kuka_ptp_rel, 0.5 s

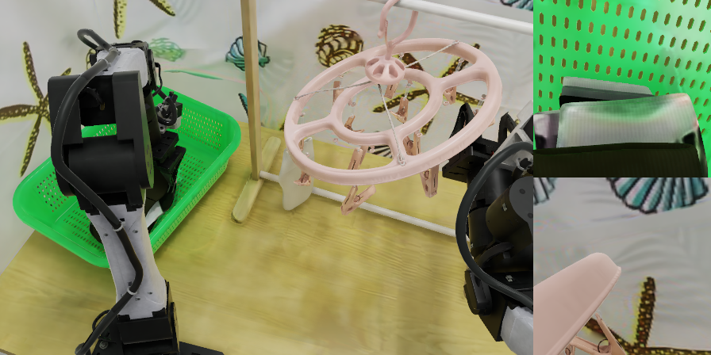R joints 18 49 24 36 12 12, 322 -161 317, 97 10 20, 15 -96 -25, 55. L joints 22 104 77 -65 1 28, 299 351 74, -3 -1 -100, -11 -99 1, 78. Camera -222 12 780, 62 14 -77, 24 -97 1

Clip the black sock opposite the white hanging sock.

R: GRIP(56.1)
L: PTP_REL {A1 0.08, A2 0.09, A3 0.08, A4 0.08, A5 0.00, A6 0.08}
L: GRIP(67.4)
